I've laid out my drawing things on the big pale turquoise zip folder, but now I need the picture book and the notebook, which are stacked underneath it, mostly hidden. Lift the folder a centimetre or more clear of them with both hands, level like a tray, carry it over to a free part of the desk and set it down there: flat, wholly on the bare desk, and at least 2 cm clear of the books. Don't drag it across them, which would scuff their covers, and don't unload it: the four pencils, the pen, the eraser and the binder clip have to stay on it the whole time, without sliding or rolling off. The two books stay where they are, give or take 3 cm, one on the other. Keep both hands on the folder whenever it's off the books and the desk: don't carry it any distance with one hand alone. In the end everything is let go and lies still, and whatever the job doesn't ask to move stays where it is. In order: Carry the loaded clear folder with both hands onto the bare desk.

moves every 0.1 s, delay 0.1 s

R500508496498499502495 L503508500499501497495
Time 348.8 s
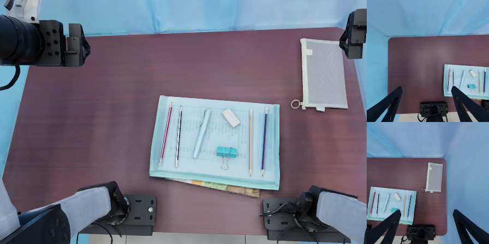C570 R573598316503589546600499495094 L436598321504586551600500493095

R499517493496499505495 L506515501498502495495
R497528487494498509488 L512527501496503490488
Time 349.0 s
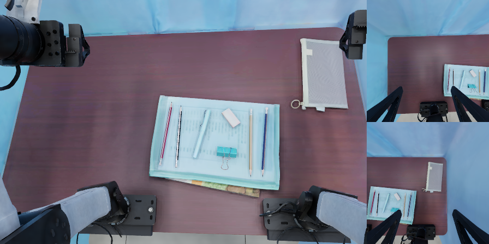C570 R573600316502590544600500495091 L436599321505586550600499493091

R495532484495497512490 L516532501497504487490
R493524486498497511495 L515526501499504487494
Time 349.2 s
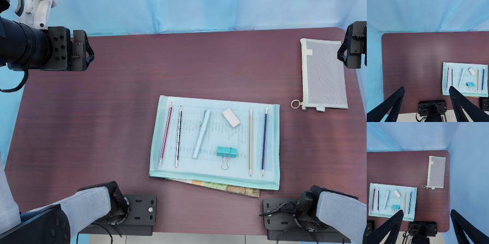C570 R573607313498592538600504494083 L438605321509588546599495492083

R490523488500496513488 L516524500500504486488
R488524488501496514488 L518523501502504485489
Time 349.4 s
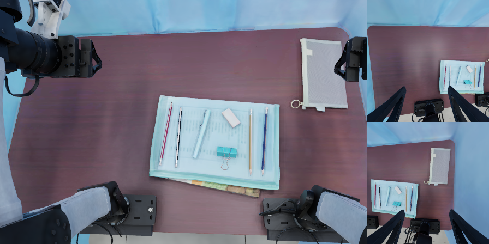C570 R573612310493594534599510494078 L439611321515590542599488491078

R489526487500496515494 L519525499501505485494
R487527487501497516489 L520528498501505484488
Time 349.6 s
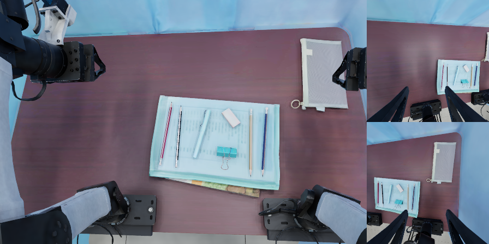C570 R572618307486594532598517493069 L442617320521589540598481491070

R485527488502497517489 L520529498501504483488
R485525489503497516494 L519526498502504484494
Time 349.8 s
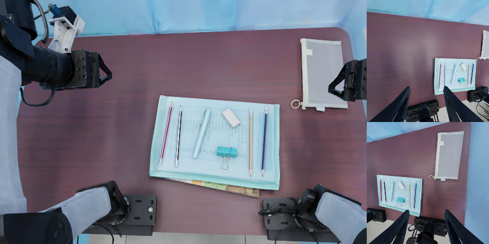C570 R571624305479593530597524492062 L444623319528589537596474490061

R483523489504498517488 L520526497502503484489
R483523490505499517488 L521526496503503483489
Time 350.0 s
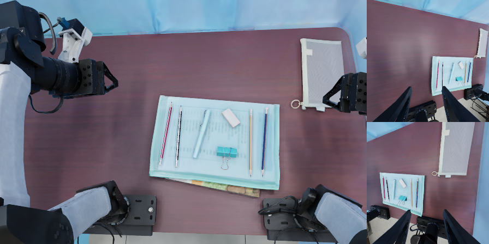C570 R569630302472592529594532491056 L446629318535587534594466490056

R483522490505499517494 L521525495503503483494
R482522491506500517489 L520525493503502483488
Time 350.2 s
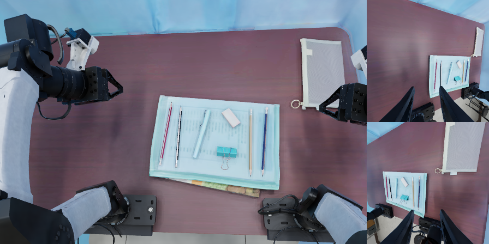C570 R568635299465589529591539490047 L449635316542585532591459491048

R481523492508501517489 L521525493504502483488
R481521492508501516494 L520525492504502483494
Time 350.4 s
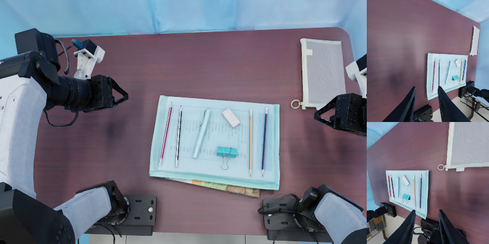C570 R566641297458586529588547489040 L451641314548582530587452491040

R480522492509502516500 L520525492504502483500
R480523494510503516500 L520526492504501484500
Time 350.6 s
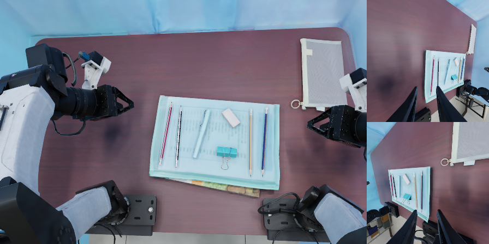C570 R563646294452582531584553487037 L453647311554579529584446492037

R480524494509504516500 L519525492504501485500
R483520497509503513500 L516522493504501487500
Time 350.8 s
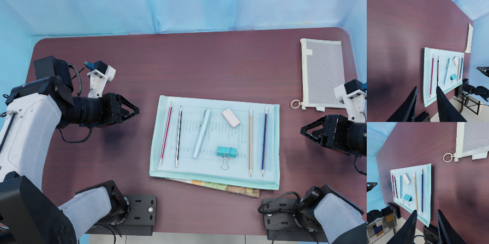C570 R560652292447578534579560486037 L456652309559576529580440493037

R487514500510502510500 L512517496504500489500
R489511502509502508500 L510514497504500490500
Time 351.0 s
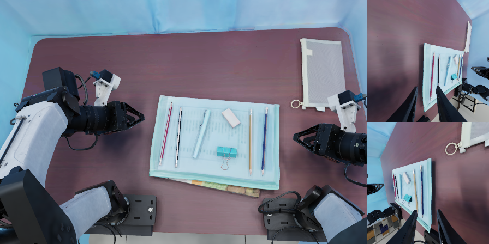C570 R558657290444574537575564485037 L458657307562573529577437493037

R491509502508502507500 L509511497504500492500
R492506502507501506500 L508508498503501493500
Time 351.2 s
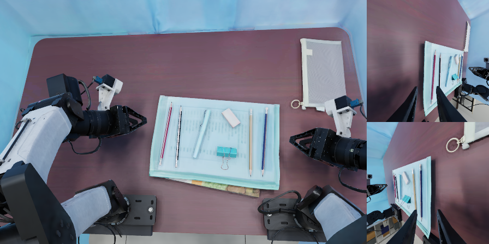C570 R556660289442572539573567486037 L459660306564571529575434493037

R494504502506501505500 L507506499503501494500
R494503502505500504500 L506505499502501494500
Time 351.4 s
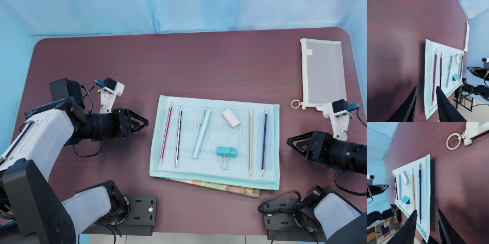C570 R556662289442570541572568487037 L459662306565569530574433492037

R494503502504500504500 L506505497502500495500
R494503501503500504500 L506505496501500495500
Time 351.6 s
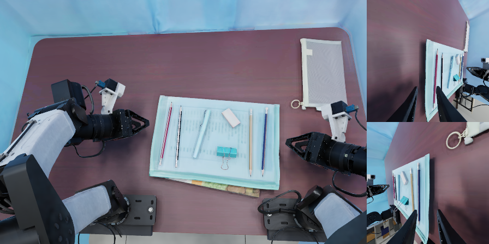C570 R555663289442570542572568488037 L460663306566569530574433492037

R494503501503500504500 L506505496501500495500
R494501501503500504500 L505503497501500495500
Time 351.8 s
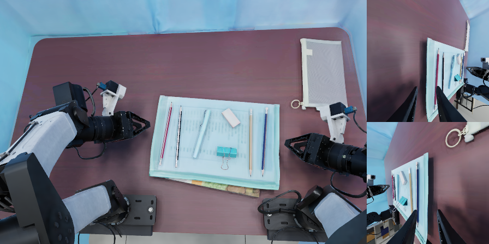C570 R555665289441569542572568488037 L460665305566568531573433492037

R495498501503500504500 L505501498500500495500
R495496501503500504500 L504499498500500495500
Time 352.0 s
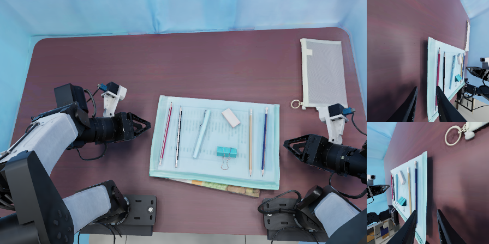C570 R555666289441569542572568488037 L460666305566568531573432491037

R495495501502500504500 L504498497500500496500
R495495501502500505500 L505497497500500496500
